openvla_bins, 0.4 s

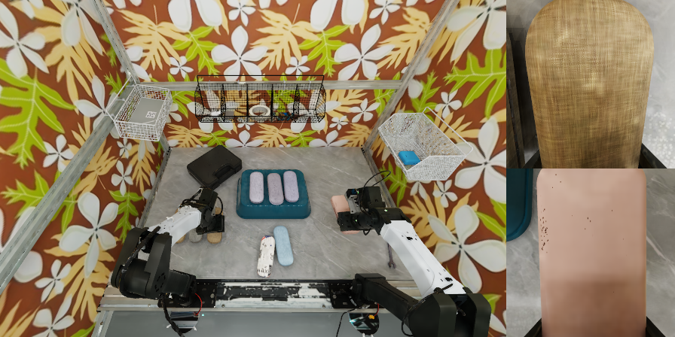R 367 207 807, -2 29 96, 100 -5 3, 67. L -162 256 885, 11 47 87, 99 -12 -6, 63. Camera 864, -1 -64 -77

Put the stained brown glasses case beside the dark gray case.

128 128 128 128 128 128 140 128 128 128 128 128 128 143
